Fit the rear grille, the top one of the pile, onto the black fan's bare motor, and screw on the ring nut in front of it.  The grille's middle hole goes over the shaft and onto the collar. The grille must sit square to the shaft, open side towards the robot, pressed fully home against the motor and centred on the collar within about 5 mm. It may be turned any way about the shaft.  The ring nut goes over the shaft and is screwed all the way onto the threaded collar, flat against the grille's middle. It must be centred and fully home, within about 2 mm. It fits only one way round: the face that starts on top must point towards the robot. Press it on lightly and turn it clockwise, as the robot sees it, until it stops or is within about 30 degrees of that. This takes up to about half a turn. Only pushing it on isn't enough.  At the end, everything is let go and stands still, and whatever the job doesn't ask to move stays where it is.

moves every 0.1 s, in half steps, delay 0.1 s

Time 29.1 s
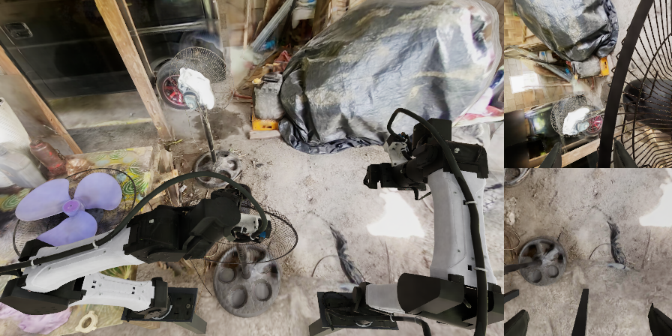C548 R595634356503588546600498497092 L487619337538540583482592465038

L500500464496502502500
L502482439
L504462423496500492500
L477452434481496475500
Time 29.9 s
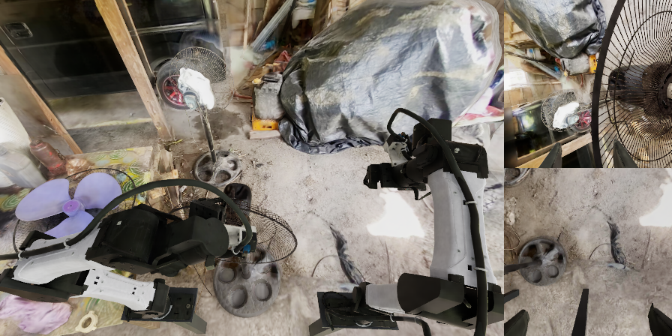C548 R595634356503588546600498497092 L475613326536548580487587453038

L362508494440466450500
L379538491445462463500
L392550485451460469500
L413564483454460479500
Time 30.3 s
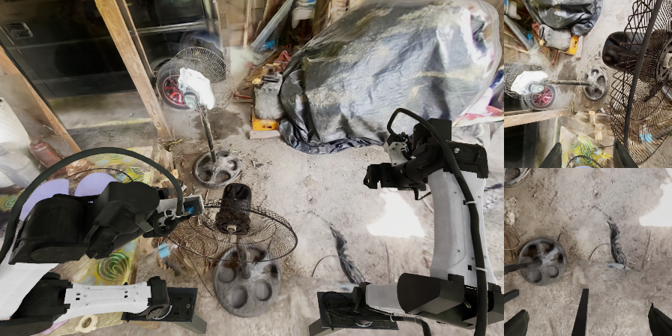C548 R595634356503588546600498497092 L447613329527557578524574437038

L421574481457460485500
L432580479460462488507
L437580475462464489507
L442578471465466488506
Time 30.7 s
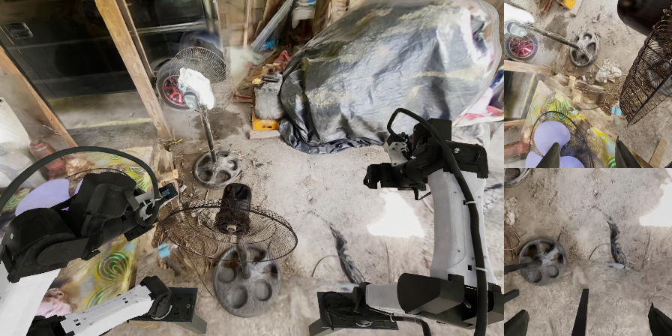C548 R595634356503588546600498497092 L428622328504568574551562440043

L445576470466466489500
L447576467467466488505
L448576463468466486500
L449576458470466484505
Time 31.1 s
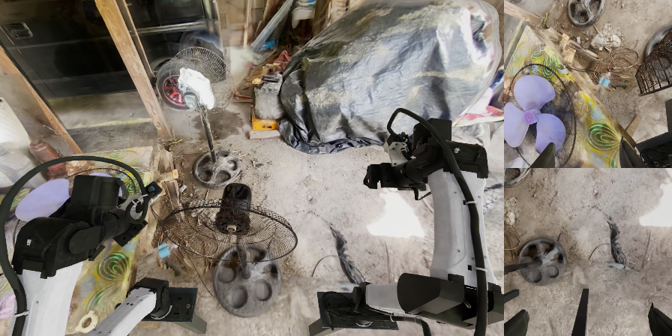C548 R595634356503588546600498497092 L413632325483577561569554452049

L452576456471466483500
L455574453473464479505
L454574450474462478500
L452574446473460475505
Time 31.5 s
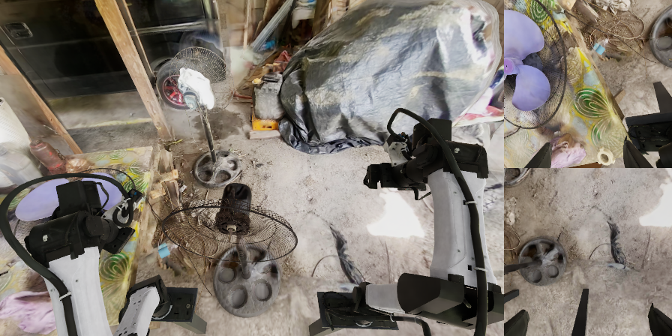C548 R595634356503588546600498497092 L400643316468586541584545470055

L450578445475460473500
L445582439477458470505
L441582434478454468500
L442584425483452464505
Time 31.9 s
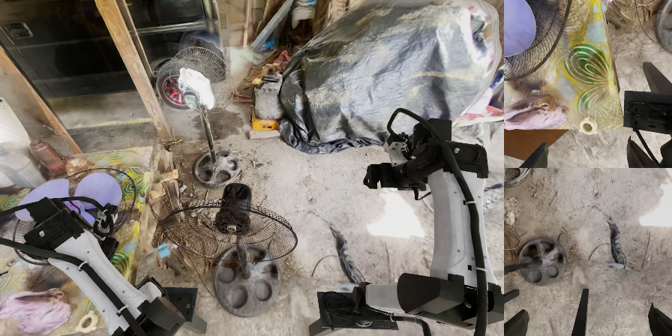C548 R595634356503588546600498497092 L387654303467593515594535494061

L444586419486450464500
L448590412490450464505
L454592411493448464500
L468594418496450463500
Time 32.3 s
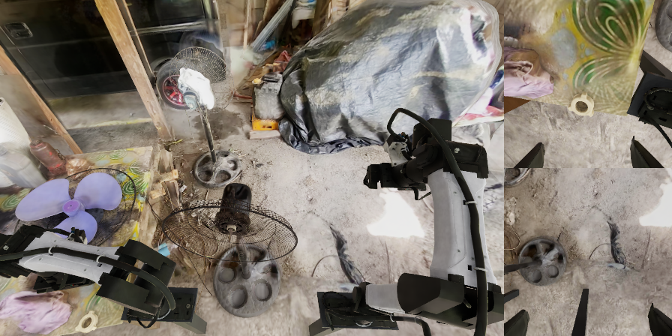C548 R595634356503588546600498497092 L374668287481598497595520525067

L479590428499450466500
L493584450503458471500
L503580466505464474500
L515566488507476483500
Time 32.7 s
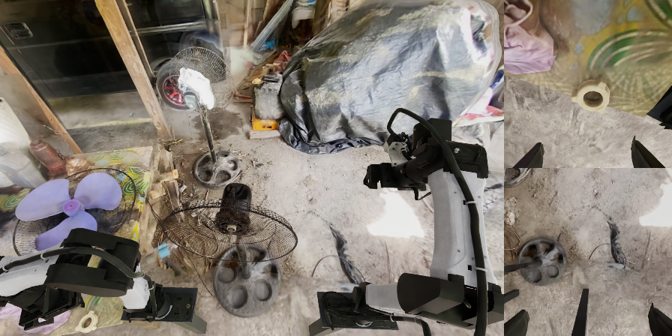C548 R595634356503588546600498497092 L368682273497599489588508547067

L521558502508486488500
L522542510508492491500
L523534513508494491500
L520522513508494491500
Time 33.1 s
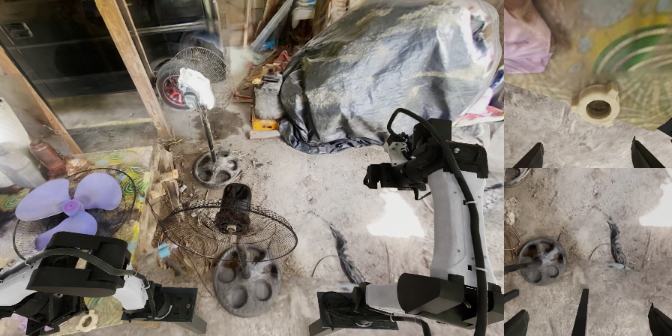C548 R595634356503588546600498497092 L368690271500599489585506552067

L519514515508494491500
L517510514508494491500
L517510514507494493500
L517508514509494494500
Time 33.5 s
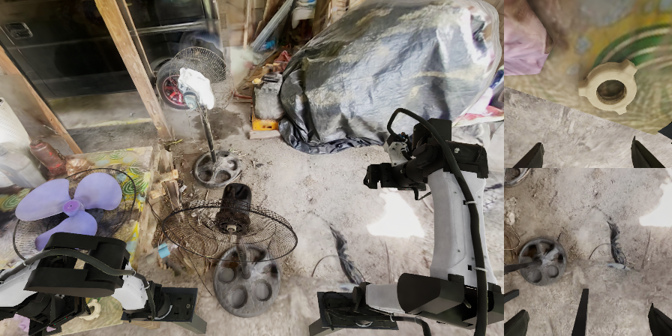C548 R595634356503588546600498497092 L368691270501599489585505553067

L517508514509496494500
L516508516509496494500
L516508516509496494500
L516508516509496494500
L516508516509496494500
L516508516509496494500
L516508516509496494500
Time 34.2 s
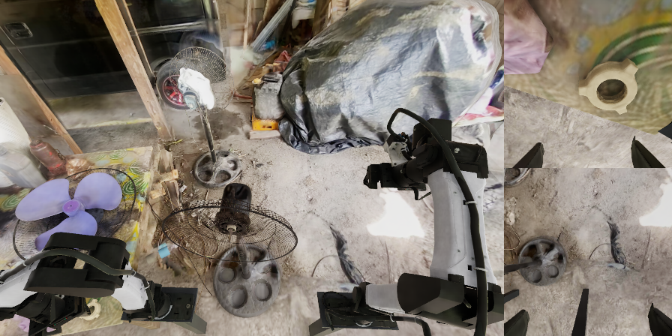C548 R595634356503588546600498497092 L369692270501599489585505553067

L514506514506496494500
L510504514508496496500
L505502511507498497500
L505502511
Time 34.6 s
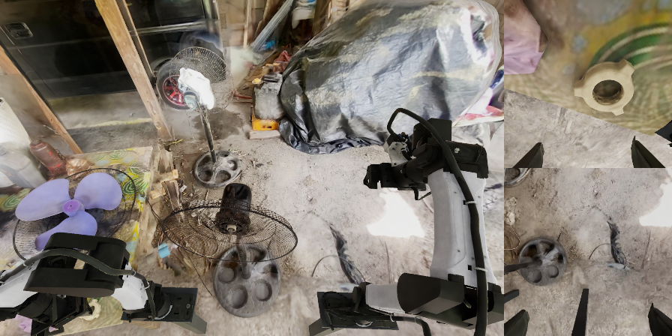C548 R595634356503588546600498497092 L369692271502599490584504554067

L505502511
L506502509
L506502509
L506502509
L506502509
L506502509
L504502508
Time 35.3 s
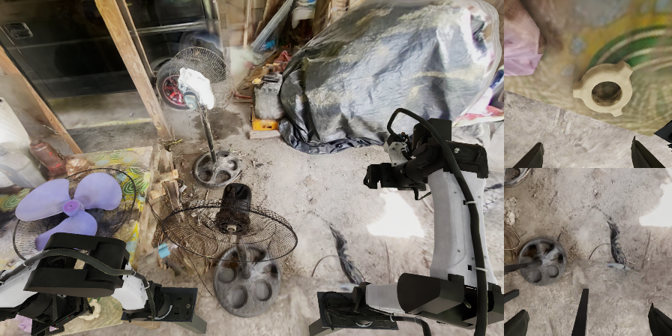C548 R595634356503588546600498497092 L369692271502600491584503554067

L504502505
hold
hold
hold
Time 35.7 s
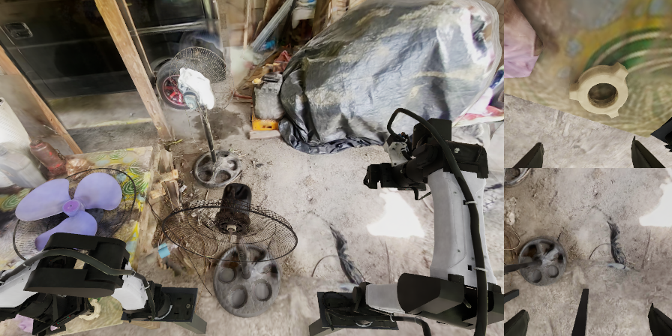C548 R595634356503588546600498497092 L370693272503600492584502554067

L497502515498502499500
L494504530
L490504539498504499500
L489504541496504499500
L492516526
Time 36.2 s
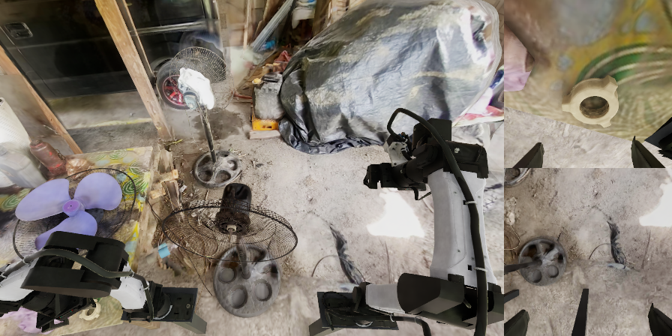C548 R595634356503588546600498497092 L369693276504600492585501553067

L493528510
L496524499
L497524498
L495522497
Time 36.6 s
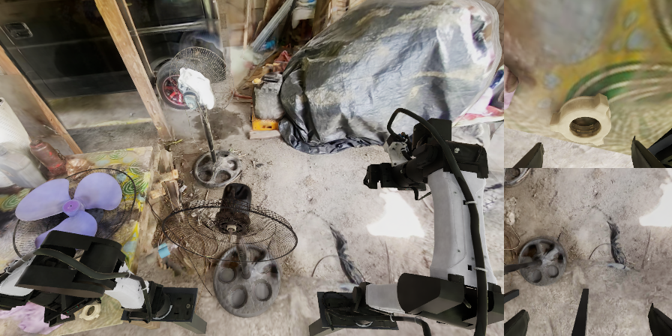C548 R595634356503588546600498497092 L370697278506599492585500553067

L497522498
L498518496
L495516497
L494516494
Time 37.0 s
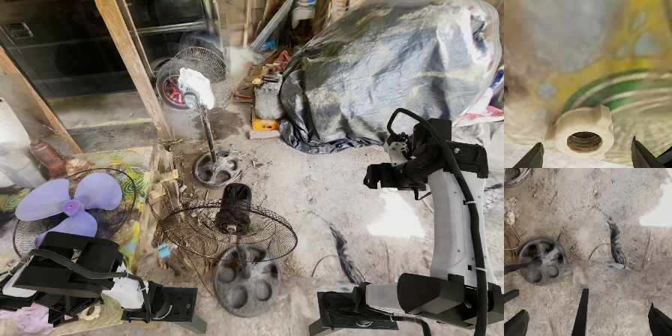C548 R595634356503588546600498497092 L370701278506599492585500553067

L494516494
L496514495
L495510497
L493506496
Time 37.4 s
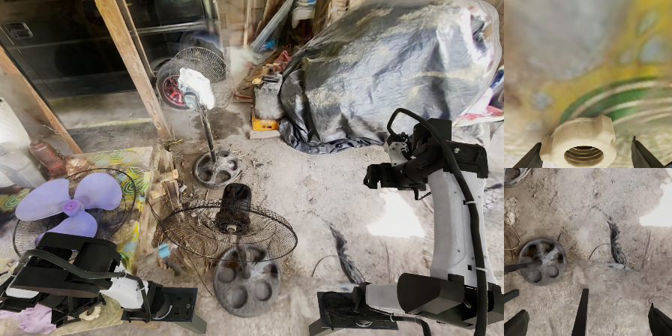C548 R595634356503588546600498497092 L370703278506599492585500553067

L493502496498502503460
L493502496498502503460
L493500496498502503460
L493500496498502503460
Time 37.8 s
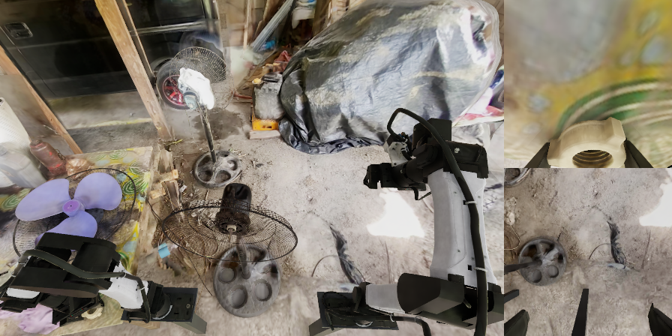C548 R595634356503588546600498497092 L370704278506599492585500553054

L493500496498502503460
L493500496
L493500496
L493500496
L493500496
L493500496
L495500497
L495500497
L495500497
L494500498
L496500499
L496500499
L494500498
L494500498
L494500498
L496500499
L495484497
L496466495
L497430493
L490394493
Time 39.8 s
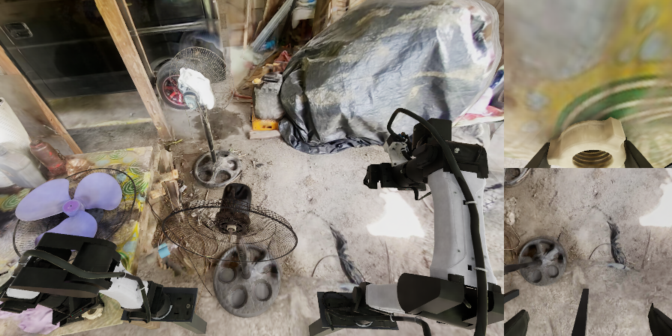C548 R595634356503588546600498497092 L372703278508599492585498553054

L479364503501502517490
L482352512500500524490
L503360543507500533490
L517368572509500540490
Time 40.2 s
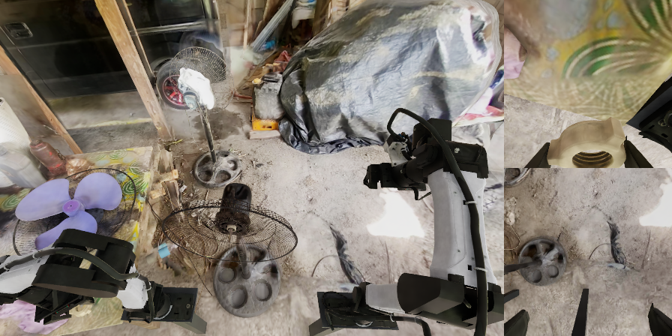C548 R595634356503588546600498497092 L373684278504600492585501552054

L537380592519500539490
L545386602525496538490
L556392603533496534490
L565396604538496530490
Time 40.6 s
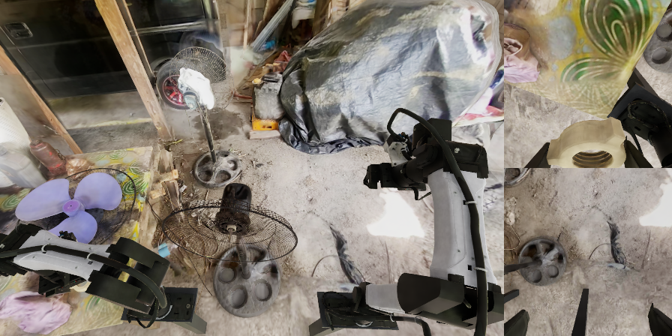C548 R595634356503588546600498497092 L379666292483599498587516547054

L574398598542498523490
L579400591545500518490
L581404581547500512490
L580408571546502507490
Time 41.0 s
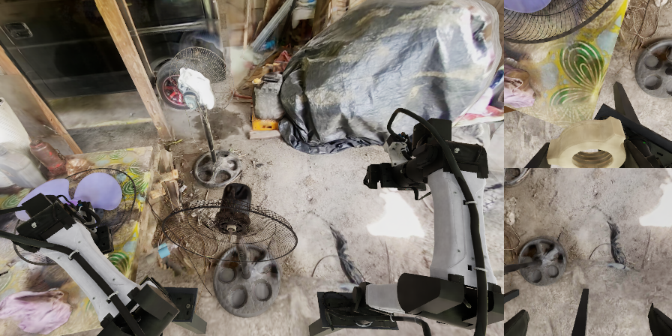C548 R595634356503588546600498497092 L391652308470594519589520541054

L580414556543502500490
L576416544543502497490
L573420535539500495490
L569422527539502495490
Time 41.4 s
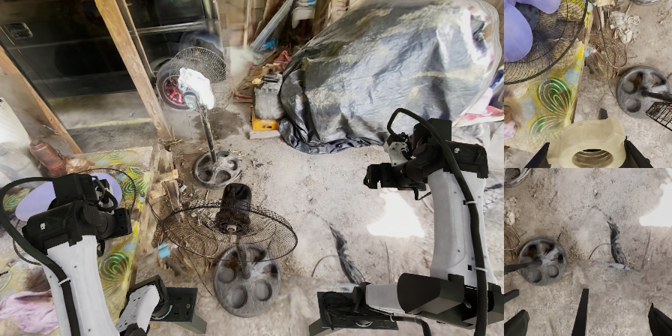C548 R595634356503588546600498497092 L405641320473586543594513533054

L564422519539500492490
L559422516540500491490
L557422512539500488490
L554422510539502485490
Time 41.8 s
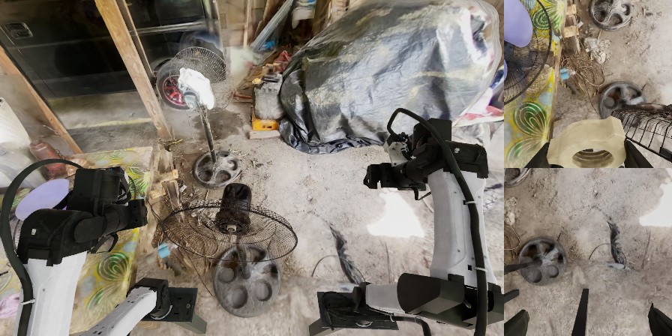C548 R595634356503588546600498497092 L418632325483578560598504521054

L552422508538502482490
L550424507538504480490
L553428504537504477490
L554428502536506476490
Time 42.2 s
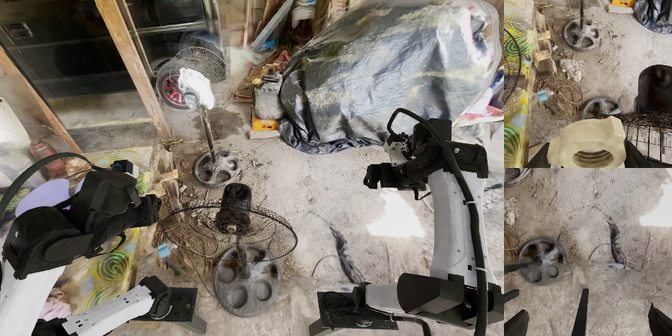C548 R595634356503588546600498497092 L431623327499567574600494507054

L554430495535508473490
L553430492534508470490
L553434485532510466490
L554436481530512462490
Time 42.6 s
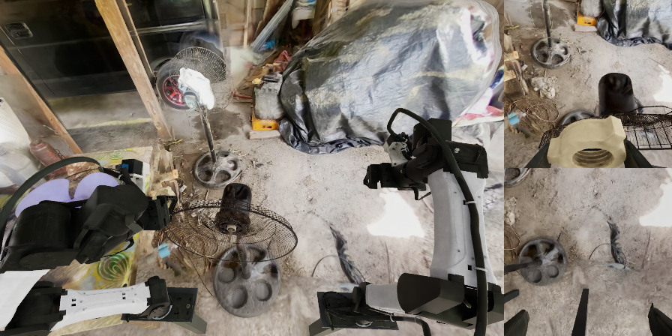C548 R595634356503588546600498497092 L444617325519555581598483489054

L558444471528514458490
L561452466526516457490
L568484456523512455490
L573510448523512455490
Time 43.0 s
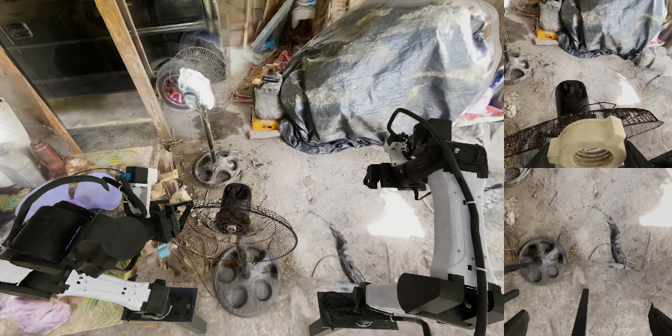C548 R595634356503588546600498497092 L458612318544540581589468468054

L561546456518500455490
L544572470515490460490
L528596490512480467490
L519608501509476472490
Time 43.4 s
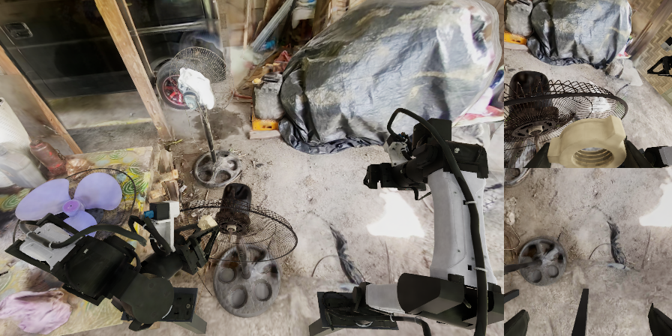C548 R595634356503588546600498497092 L473624310554525580579453461054

L508616513507474478490
L505620518504474479490
L497612522504476483490
L491606525505478489490
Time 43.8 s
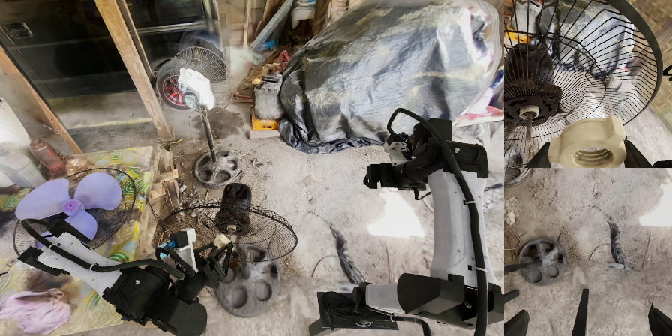C548 R595634356503588546600498497092 L479647310548518586576443469054

L489590524504482491490
L486582522503484492490
L485566519502486497490
L486554517502488497490
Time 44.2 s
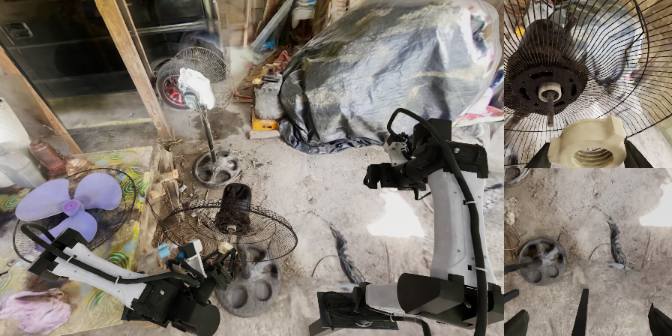C548 R595634356503588546600498497092 L479664313542517589575439476054

L488536514502490494490
L488528511504492498490
L490518508504492498490
L490510508503494499490
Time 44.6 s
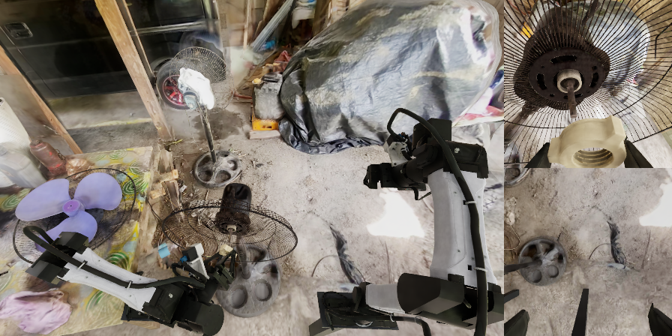C548 R595634356503588546600498497092 L478672314539517590575437479054

L491500506504494498490
L492496504504494498490
L493492503502496497490
L493490503504496498490
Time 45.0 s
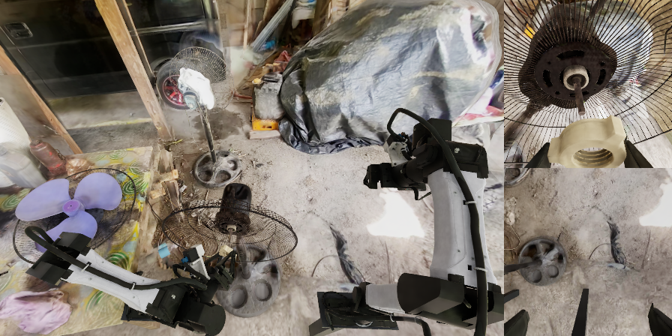C548 R595634356503588546600498497092 L478674314538518591576438480054

L495490504504496498490
L495490504504496498490
L495492504506496499490
L493492503504496501490
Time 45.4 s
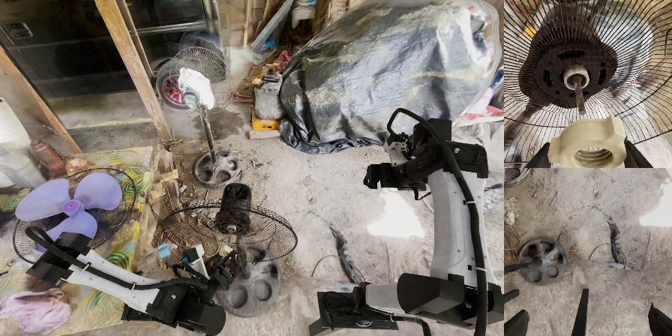C548 R595634356503588546600498497092 L478674314538517591575437480054

L492492504506496502490
L493490503504496501490
L495490504504496501490
L493490503504496501490
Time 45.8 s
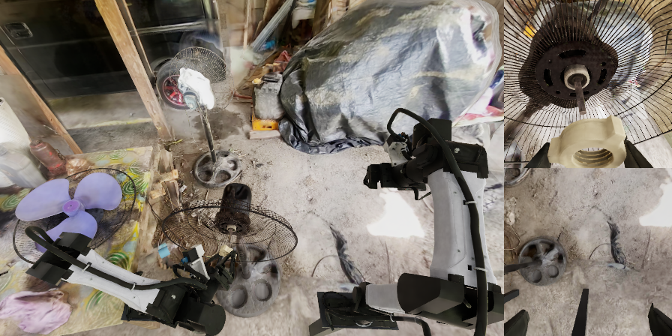C548 R595634356503588546600498497092 L478675315538518591575437480054

L496488502
L496488502
L496488502504496498490
L496488502
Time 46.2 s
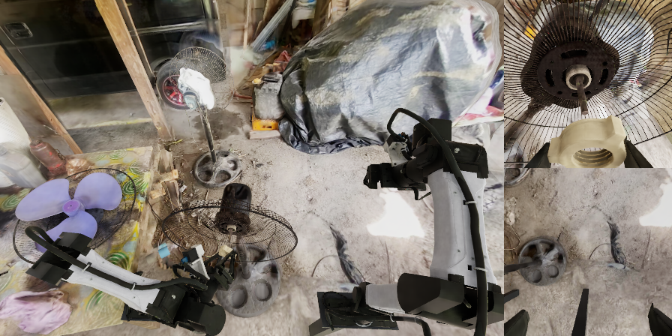C548 R595634356503588546600498497092 L477675315538518591576438480054

L496488509500492493490
L496490517499488487490
L498490521501486488490
L499494519503486495490
L496500521507486504490
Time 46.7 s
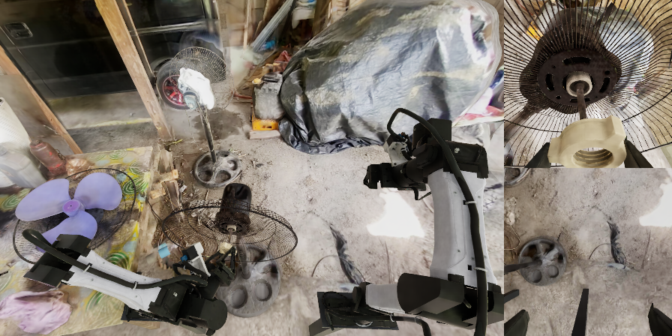C548 R595634356503588546600498497092 L478674317534517592572432486054

L497498522508486506490
L497498527509484508490
L495500528509484511490
L495502533508482513490
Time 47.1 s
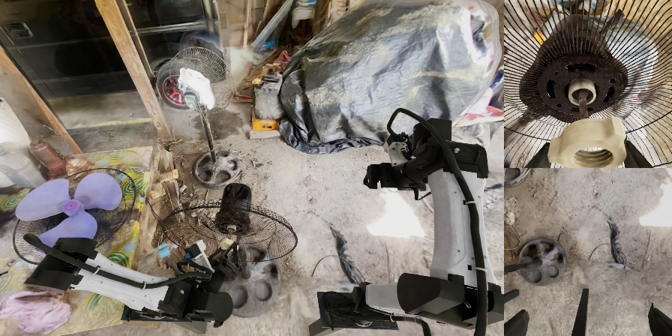C548 R595634356503588546600498497092 L479675321528516595571431490054

L495502533507484514490
L496500524506488513490
L497500519504492512490
L499500519503494509490
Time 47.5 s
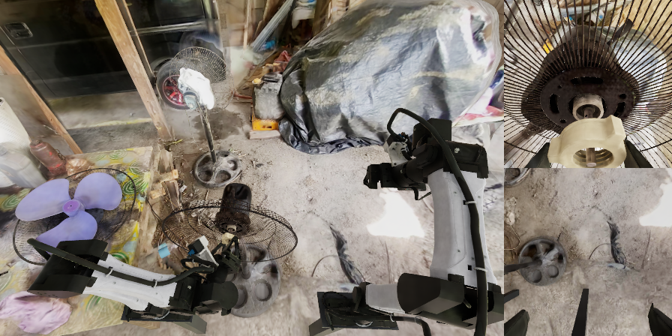C548 R595634356503588546600498497092 L479675326520514597574433495054

L501500517502494508490
L499506512501498513490
L502504511501498510490
L503502514500500507490
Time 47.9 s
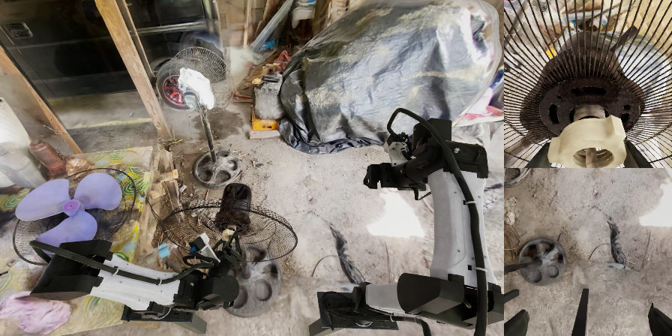C548 R595634356503588546600498497092 L479675328516514598574433497054

L504504512499500509490
L503504509498502511490
L504504505499502509490
L503502502498502506490
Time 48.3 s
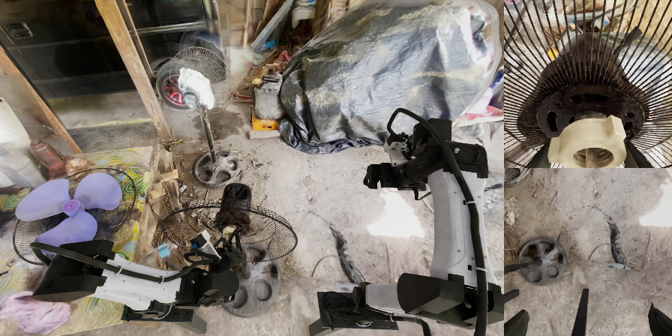C548 R595634356503588546600498497092 L479675331515514598575434498054

hold
hold
hold
hold
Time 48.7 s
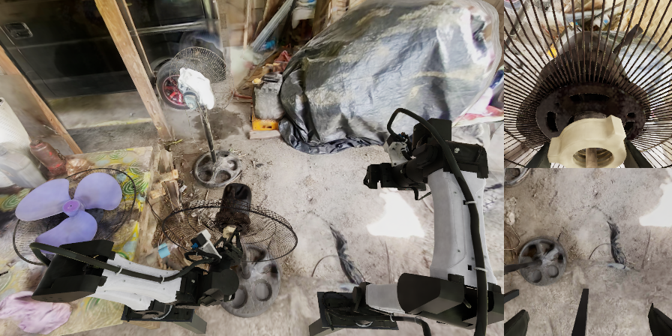C548 R595634356503588546600498497092 L479676331516515598575434498054

L503496499
L503496499
L504494501
L504492501
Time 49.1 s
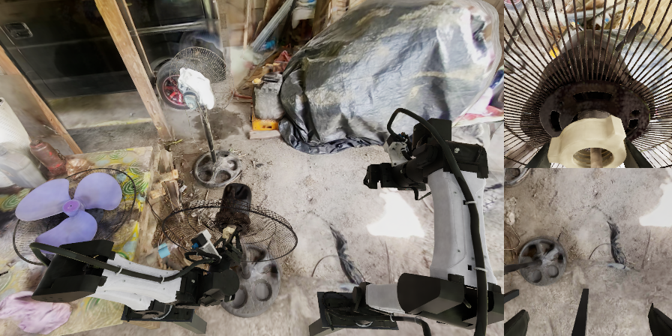C548 R595634356503588546600498497092 L479676331515516598577436498054

L504492501
L506494499500502500490
L508496498501502503490
L507496500
L508496503
L507496507
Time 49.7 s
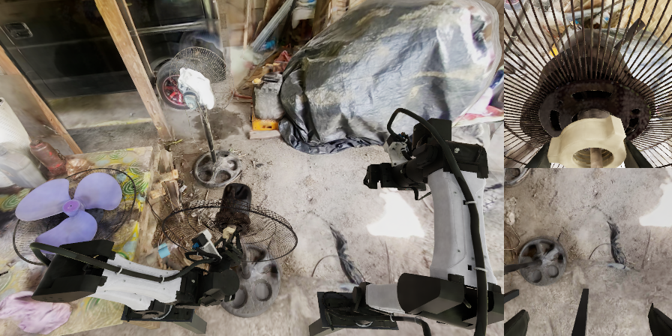C548 R595634356503588546600498497092 L479677331516516597578437498054

L506496509499500502490
L504500512
L506498513497502501490
L507498514
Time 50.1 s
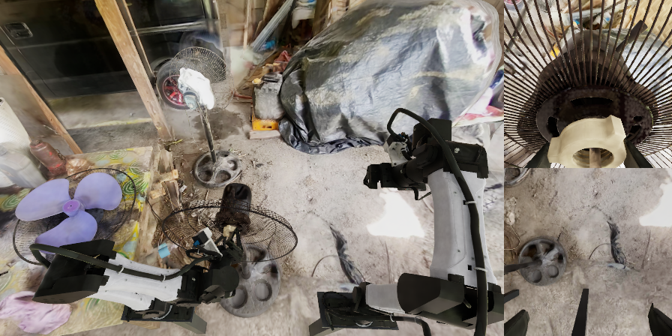C548 R595634356503588546600498497092 L479676332515516597578437498054

L507500514
L506500513498500503490
L505500511
L505500511503502514490
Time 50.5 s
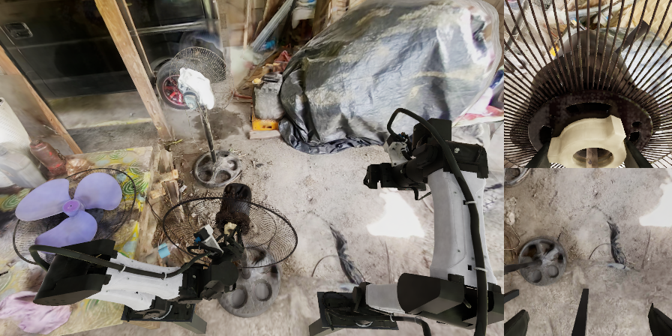C548 R595634356503588546600498497092 L480676334516517597577437499054

L503500509508502524490
L501500510509502537490
L498502506507502548490
L498502506504504551490
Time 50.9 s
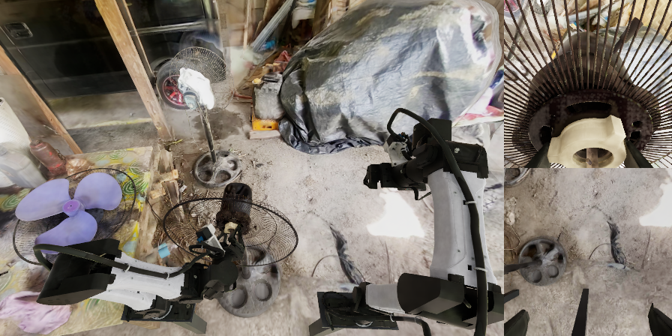C548 R595634356503588546600498497092 L480676335515515598584446496054

L503498507505504549490
L502498504505504549490
L502498504504504551490
L502498504504504551490
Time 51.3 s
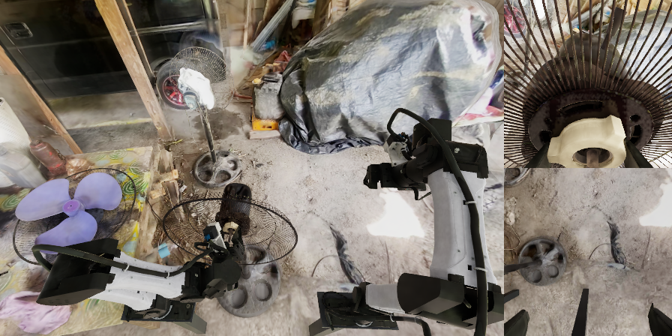C548 R595634356503588546600498497092 L478676336512516598595468493054

L502498504504506551490
L502498504506506552490
L502498504505506554490
L502498504505504557490
